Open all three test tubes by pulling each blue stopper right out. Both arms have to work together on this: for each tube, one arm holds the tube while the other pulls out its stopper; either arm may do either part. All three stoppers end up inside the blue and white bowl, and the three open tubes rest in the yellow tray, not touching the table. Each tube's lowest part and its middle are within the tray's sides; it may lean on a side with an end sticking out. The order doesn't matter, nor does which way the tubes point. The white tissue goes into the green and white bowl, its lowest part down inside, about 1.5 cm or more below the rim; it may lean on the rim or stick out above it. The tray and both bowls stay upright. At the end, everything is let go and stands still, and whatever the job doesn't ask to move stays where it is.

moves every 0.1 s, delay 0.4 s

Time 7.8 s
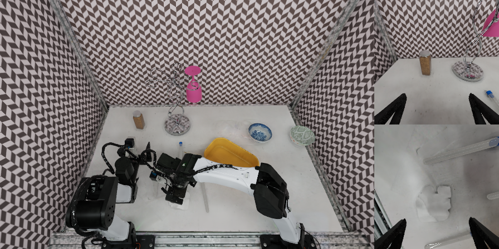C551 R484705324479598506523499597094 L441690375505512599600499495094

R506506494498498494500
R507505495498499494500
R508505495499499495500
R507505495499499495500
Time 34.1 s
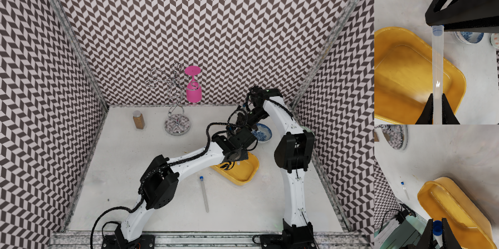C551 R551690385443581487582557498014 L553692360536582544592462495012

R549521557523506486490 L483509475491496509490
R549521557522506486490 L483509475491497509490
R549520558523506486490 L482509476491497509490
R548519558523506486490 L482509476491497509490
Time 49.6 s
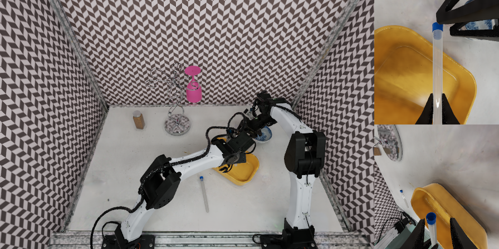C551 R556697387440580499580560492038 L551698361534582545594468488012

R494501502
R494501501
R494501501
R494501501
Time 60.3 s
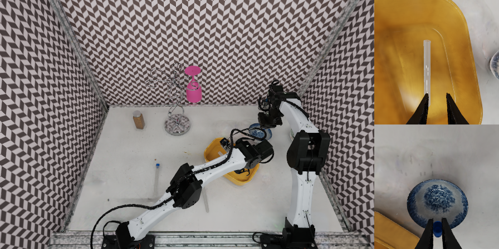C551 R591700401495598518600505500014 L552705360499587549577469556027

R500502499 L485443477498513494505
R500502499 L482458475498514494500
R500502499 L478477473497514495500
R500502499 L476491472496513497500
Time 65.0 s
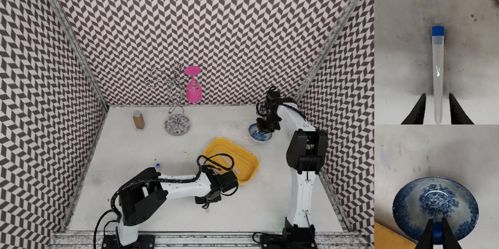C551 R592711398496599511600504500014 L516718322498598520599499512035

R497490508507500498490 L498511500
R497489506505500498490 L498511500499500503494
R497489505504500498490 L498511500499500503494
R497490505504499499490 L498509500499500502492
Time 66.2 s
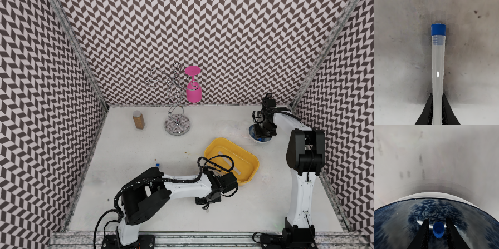C551 R592720400500598519600500501026 L516721323497598521599500511013

R501472498 L500492500
R499459495499500503500 L502485502500500498490
R497451492499500506500 L503479503501500496490
R496450487498499508500 L505473504502501494490
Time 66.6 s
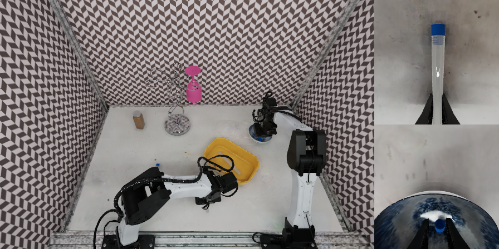C551 R591717401500598521600500501027 L516721323497598521599500511013

R496467486496499507500 L505472504502501494490
R492474480493499511500 L507466506504501491490
R488475476491498514500 L509463507505501489490
R484469473490498517500 L510460508505502487490
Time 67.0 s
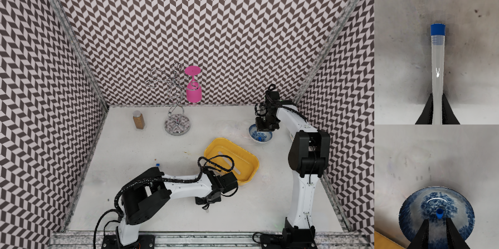C551 R591704402499597525600501501027 L516721323497598520599501511013

R487475478493498514500 L509467508504501489490
R480481473492497515515 L511467509504502489490
R474488467490496516515 L513466509504503488490
R469491464489495518508 L516461510505503487490
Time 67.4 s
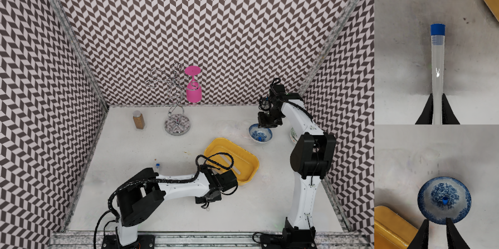C551 R588694399490597522600510502027 L517716323502597522599496509013

R464495462488495519500 L521455512506503485490
R460498462487494520500 L525452514506503485490
R459500465487494519500 L525454514505503485490
R457502466486493519500 L525456515504503487490
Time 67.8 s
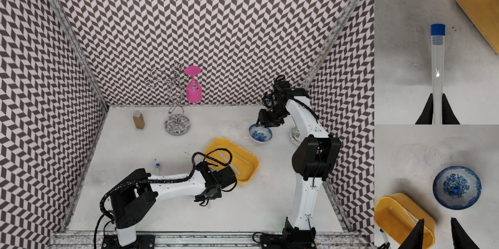C551 R583686393478596518598522503041 L518711324508597523599490507013

R457504466485493519500 L526457516503504488490
R461504468486494518500 L524460514503504489490
R460504467485494518500 L525472515501504492490
R461503468485494518500 L524486514499504495490
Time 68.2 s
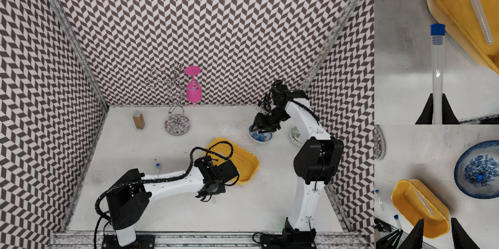C551 R573685384463592508593537505042 L523704327518595526598481504013

R463502470486494517500 L524491514498504496490
R467504473487495514500 L520494512499503497490
R472505476489496512500 L516493509499502497490
R476505480490497510500 L513493508500502497490
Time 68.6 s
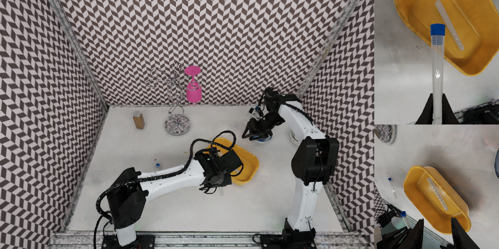C551 R562688376450587495586550505042 L531695332528592527596471500013

R480504484492498508500 L511493507500501497490
R483502488494499508500 L509492507500501496490
R486502490494499507500 L509490507501501496490
R487501491495499506500 L510489507501501496490
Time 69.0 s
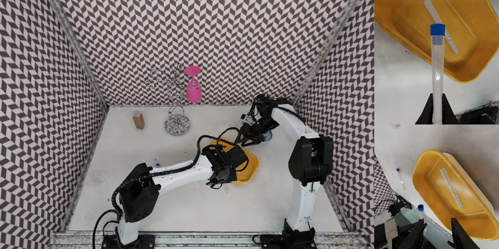C551 R553690369442580484581559504042 L537697335528593524596471499013

R487500492495499506500 L511489507502501496490
R487502491494499506500 L511489507502501496490
R488503491494500506500 L509490507501500496490
R491502492495500505500 L509488507502500495490
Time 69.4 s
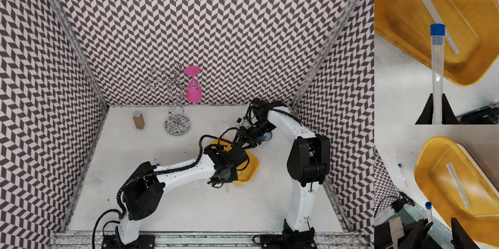C551 R549691367440577480578562503042 L538699336528594522596472498013

R493502493495500504500 L508487506502500495490
R495499495496500504500 L507486506502500495490
R495499495496501504500 L507486506502500496490
R495499495496501504500 L507486506502500496490
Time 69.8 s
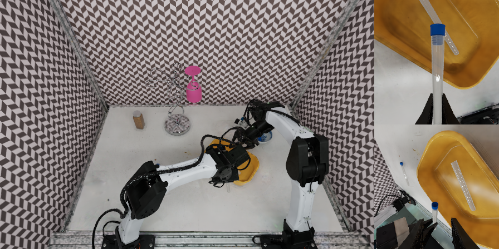C551 R547691365438576479577564503042 L539701336528594521596472498013

R496499495496501504500 L507486506502500496490
R496499496497500503500 L505488504502500496490
R498499497497500502500 L503492502
R499500497 L502494501
R500501497 L501495500
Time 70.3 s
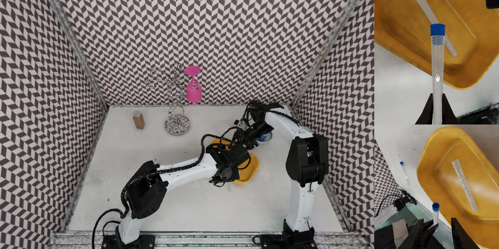C551 R546692365437575478576564502042 L540700337529593521596471498013

R500502498 L501495501
R501502499 L501495500
R501502500 L500496500
R500502500 L500496500
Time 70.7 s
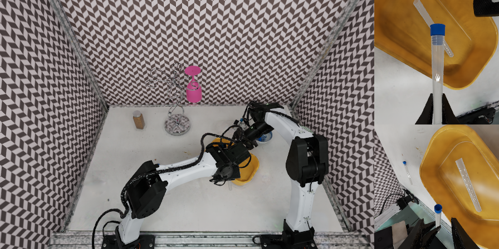C551 R545691364435573477575566501042 L541699338530593522595469498013

R500502501 L499496500
R500502502 L499496500
R500502502 L499497500
R500502502
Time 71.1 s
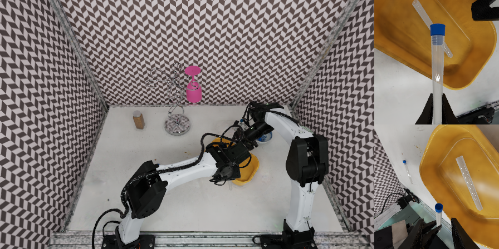C551 R545691364435573476575566500042 L541698338531592522595469497013

R500502501
R500502501
L499502499
L499502499
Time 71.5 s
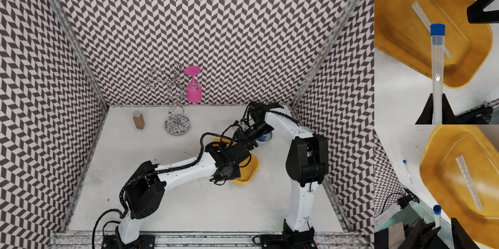C551 R545691364435573476575566500042 L541697338532592523595468497013

L499502499
L499502499
hold
hold
hold
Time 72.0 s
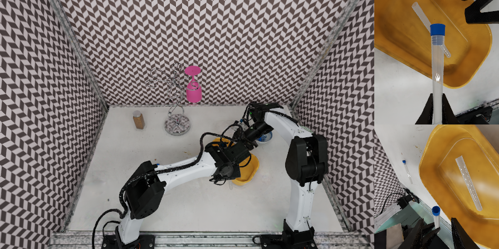C551 R545691364436573476575566500042 L541697338532592523595468497013

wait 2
R493508495
R485515490
R483518489
R485512493
R492501502505503501500
R496496504505503501500
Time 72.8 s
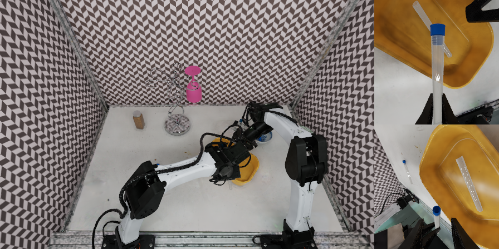C551 R544693363436573475575566500042 L541697338532592523595468497013

R498493502504503501500
R499491501503502501500
R499491499503502501500
R500491499502502501500
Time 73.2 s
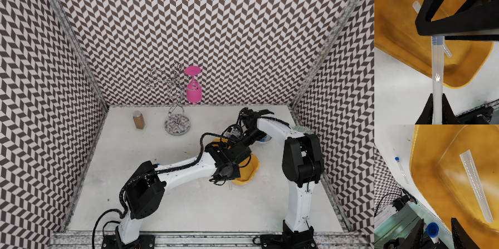C551 R540699360437573472576565500042 L541697338532592523595468497013

R500491499502502501490
R500492499502501501490
R499496499501501501489
R499499499500501501494
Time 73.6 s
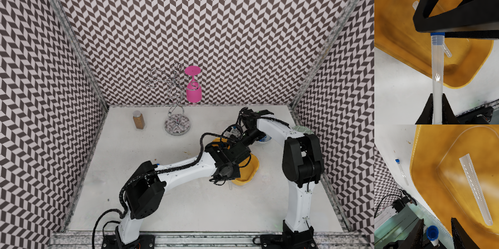C551 R540700361437573474576566500042 L541697338532592523595468497013

R499501500500500501471
R499500500500500501473
R500500500500500500487
R500500500500500500487
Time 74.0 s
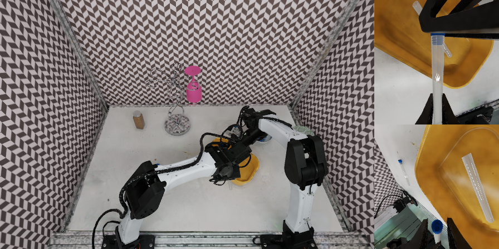C551 R540697361436573476575566501028 L541697338532592523595468497013

R500500500500500500487
R500500505 L500500498
R501499509 L500500496
R501499517 L499500493
R501500523 L499501489
R501504528 L499504484
R501506532 L499506478496501502490
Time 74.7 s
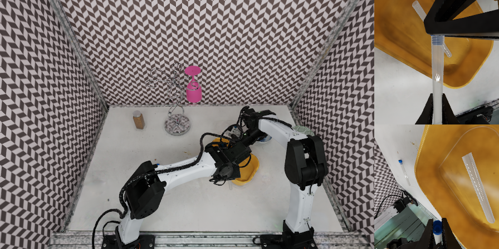C551 R539697361436573476575566501014 L541697338532592523595468497013

R504506527 L500504481497501502490
R506507522496500499490 L499501487
R507508516495500499490 L498499492
R506509513494499499490 L498500495
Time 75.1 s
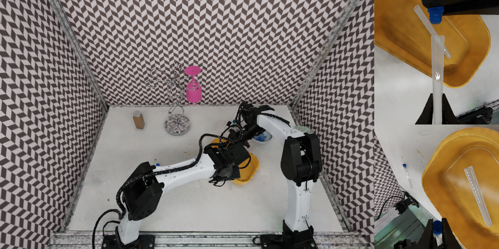C551 R538695367435573478574567503014 L541697337532591525595468497013

R517506509498500498490 L501497502498497500490
R527502506502500496490 L504494508498495500490
R537499501508501493490 L508490516498490498490
R542495499514502489490 L511490522498486498490
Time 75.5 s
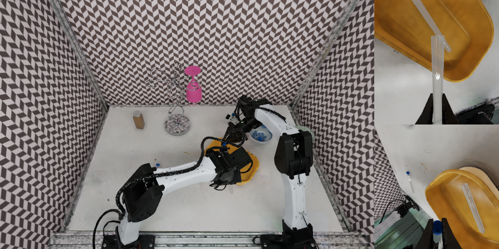C551 R538694376435573480574567504014 L541697334532592524595468496013

R543487499520502486490 L510499526497482499490
R542483505525502484490 L507505527496480501490
R545487511524502481490 L506508528497479501490
R549494514521503478490 L507507529497478501490
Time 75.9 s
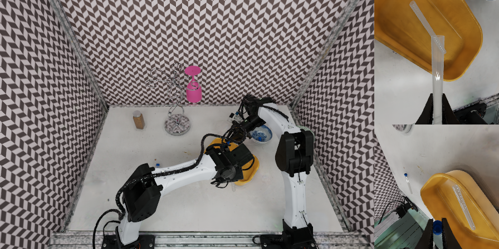C551 R544695378436575482576565503014 L543692336535590526593464500013

R553502520517503475490 L507510530497478501490
R555506523513502473490 L507514531497477501490
R542506520509501479490 L501517521497483502490
R540507523506500478490 L500521519497484503490
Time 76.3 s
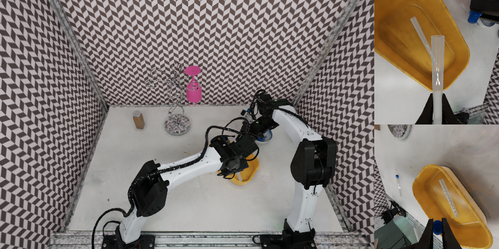C551 R555688376446584500584553513014 L548689344534589530590460517013

R541509529504499477490 L502522520498483502490
R536512526502499480490 L504520519499485502490
R538522525498500483490 L502523519498485502490
R539526523495500487490 L500524518498485503490
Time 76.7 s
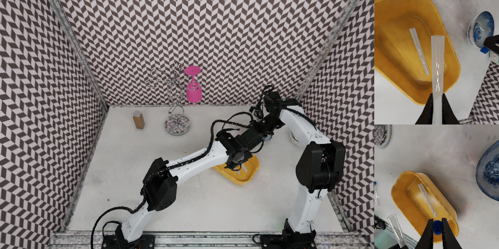C551 R567688380464593511593534516014 L551688352530588535584458533013

R539525528495500489490 L502523519498486502490
R532521521496500491490 L500522515498488503490
R527520514496499493490 L498523513498490503490
R522519510496499495490 L498521512498491504490
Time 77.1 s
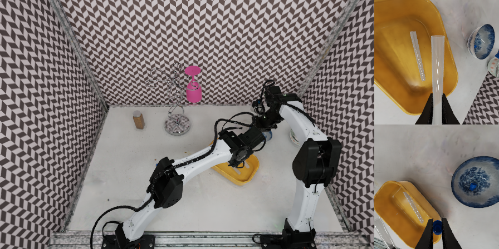C551 R575689388478596516596519519014 L553691357527588539579456544013

R521519513497499496490 L499521512499492503490
R521520512497500496490 L499521511499493504490
R519520509496500496490 L497523509498494505490
R516518507496499496490 L498521509498495504490
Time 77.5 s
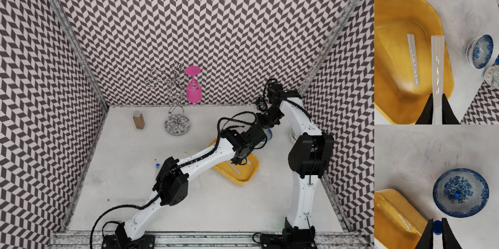C551 R582693395483597515597515518014 L555693362525588541573455551013

R515516506497499497490 L496521508498495504490
R516516505497500497490 L495521506498495505490
R516516505497500497490 L497520507498495504490
R516516507497500497490 L497521507499496504490
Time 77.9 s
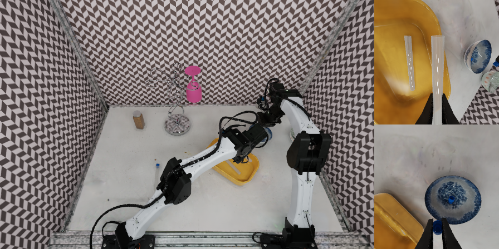C551 R586696399483597514597514518014 L557694364524587543570454554013

R513516505497500497490 L495521504498496505490
R511515502496500497490 L494521503498497505490
R510514499496500497490 L495521503498497505490
R510513500496500497490 L495520503498498505490
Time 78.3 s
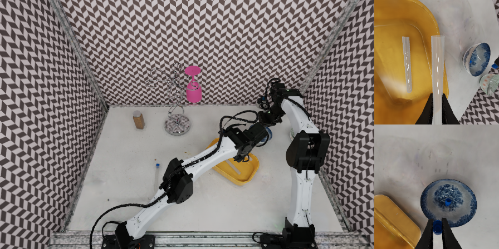C551 R587697401483598515597514519014 L557694366523587543569454556013

R509513500497500497490 L495520503498498505490
R510513500497501497490 L496517502498498504490
R509512499497501497490 L497510501
R507509499498501498490
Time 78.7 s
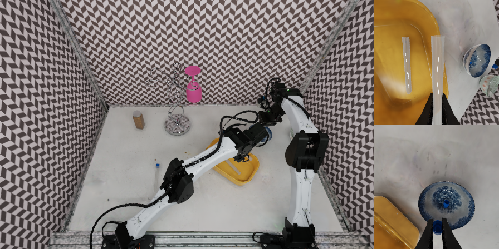C551 R588697402483598514597514519014 L557695366522587543568454557013

R503505500 L501496500
L501496500
L501498500
hold
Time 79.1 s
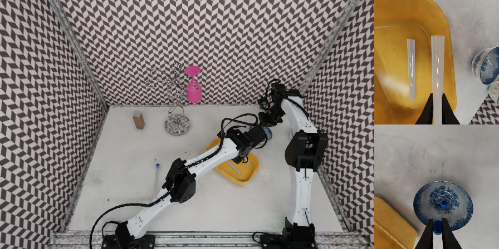C551 R590700402485598512598512518014 L556700367517589542569459559013

hold
L493503493497499502490
L485508486494497505490
R499515499503500497490 L477515479489495508490
R500530498507500493490 L473513474486494509490
R501531498509500492490 L476506476487494507490
R500510512514500494490 L479516478487495506490
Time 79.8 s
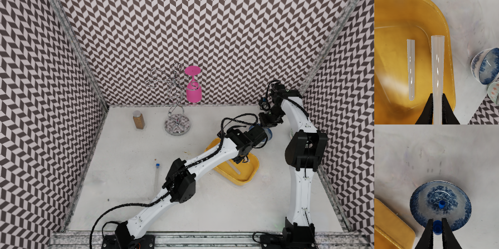C551 R591701402486598512598512518014 L555701367516590541569460560013

R499490526518500496490 L482528480486495506490
R499487522514500497490 L486527484488496504490
R499488513510500498490 L492524489492497502490
R498487509508500499490 L494528491495498501490
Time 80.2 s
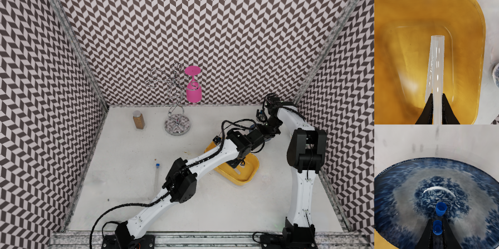C551 R592716395491599505598508518014 L549707362506594533568472568013

R497486507507500500490 L498521493496499500490
R497486506506500500490 L501508496498500498490
R497486505505501500490 L506496499500500495490
R497486505505501500490 L505496499499500496490
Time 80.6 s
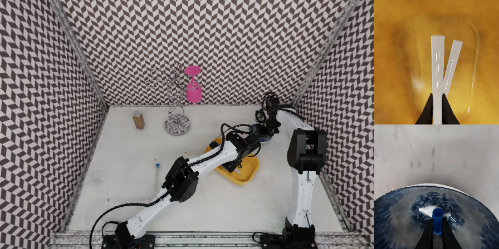C551 R592717399493599514598504518014 L544715358499597524567482572013

R497487504505500500514 L504496498499500496516
R497487504505500500514 L503496498499500497516
R497487504504500500512 L503496498499500497513
R497487504504500500500 L500497496
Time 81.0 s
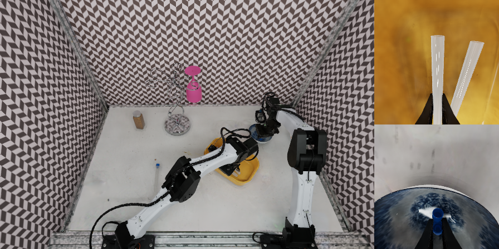C551 R592717399493599515598504519014 L543720357497597523567485573013

R498491503 L499497496
R499495502 L499497496
R500490500 L500483498
R501482499 L500469500
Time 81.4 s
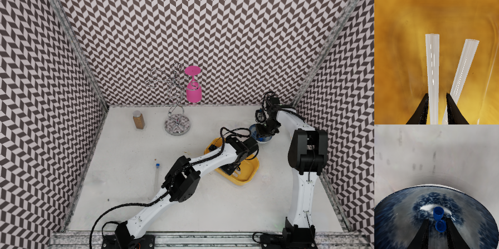C551 R592716400493598517598504519027 L544720358500597523566483573027

R501465500 L499447503502502498500
R501450500 L495441503504504497500
R501461497 L486451500504507499500
R501481492496500500500 L483452502506509498500
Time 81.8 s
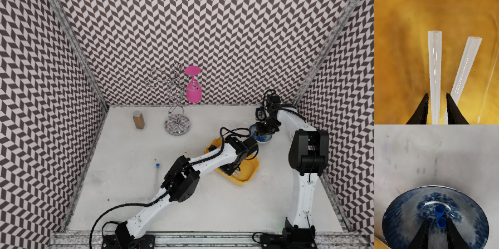C551 R591713401493598519598503519027 L545717357502598522566482573027

R501499488494500500500 L484448506509511495500
R501505490494500500500 L491461508508509495500
R501505494496500500500 L491466512510510495508
R501504496497500500500 L488471515510511496508
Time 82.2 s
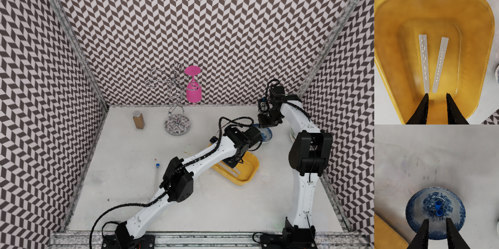C551 R591700404493597524598502519027 L545701358508596526566475571027

R501504498 L482469516511512497505
R501503499 L488470516510509496500
R501503500 L483474518511509497500
R501504501 L476484519511510499500
